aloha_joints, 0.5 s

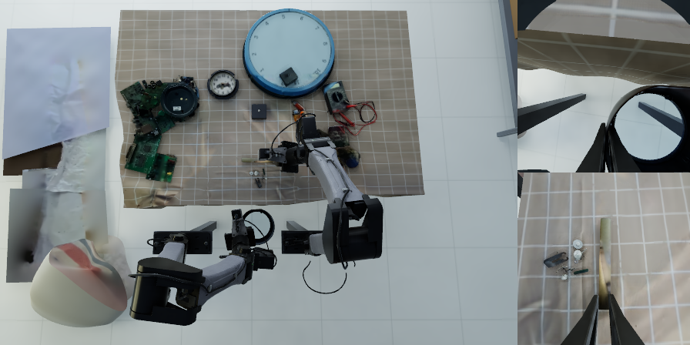R joints 7 100 57 -42 -31 -81, 292 -103 31, 0 53 -85, 100 -1 -1, 16. L joints -97 101 37 -35 -23 -107, 48 28 -45, 41 10 -91, 15 -99 -4, 6. Camera 161 -44 823, 11 0 -99, 0 -100 0
[-1.692, 1.756, 0.652, -0.619, -0.397, -1.867, 0.06, 0.115, 1.753, 1.001, -0.733, -0.543, -1.421, 0.17]

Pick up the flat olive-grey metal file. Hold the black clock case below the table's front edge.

[-1.585, 1.791, 0.697, -0.630, -0.393, -1.885, 0.00, 0.108, 1.788, 0.966, -0.667, -0.540, -1.427, 0.00]
